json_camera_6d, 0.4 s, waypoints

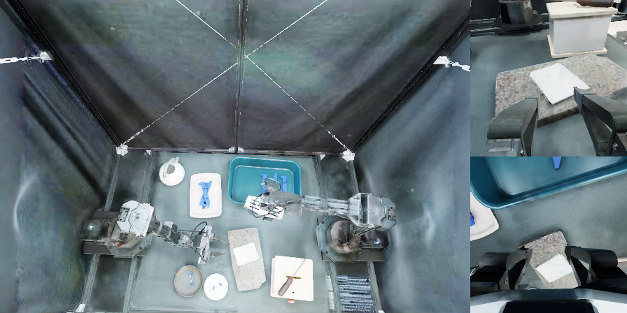R 94 248 1113, -16 45 88, 93 36 -2, 46. L -37 388 1133, 97 23 11, -16 88 -44, 34. Camera 1258, 2 -45 -89
{"right": {"position": [0.094, 0.248, 1.113], "rotation": [0.328, -0.815, 0.477, 0.932, 0.363, -0.021], "gripper": 0.046}, "left": {"position": [-0.037, 0.388, 1.133], "rotation": [0.196, -0.410, -0.891, -0.160, 0.883, -0.441], "gripper": 0.034}}

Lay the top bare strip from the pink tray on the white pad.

{"right": {"position": [0.124, 0.389, 1.033], "rotation": [0.488, -0.646, 0.587, 0.839, 0.532, -0.113], "gripper": 0.046}, "left": {"position": [-0.037, 0.388, 1.133], "rotation": [0.195, -0.410, -0.891, -0.159, 0.883, -0.441], "gripper": 0.034}}
